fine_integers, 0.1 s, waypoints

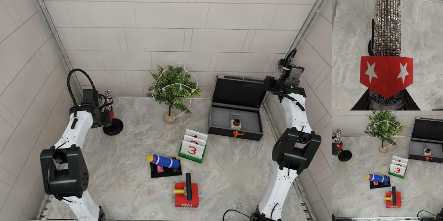R 613 -474 276, 85 -15 -50, 17 99 0, 55. L 433 339 169, 50 -2 -87, 13 -99 10, 44. Camera -129 54 922, 65 -1 -76, 0 -100 1
61291,-47424,27619,1792,20877,-1034,5506,43344,33875,16887,29698,2345,7887,4395

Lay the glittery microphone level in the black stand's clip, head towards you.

61287,-47423,27612,1761,20838,-865,5570,43319,33881,16700,29637,2061,8031,2962
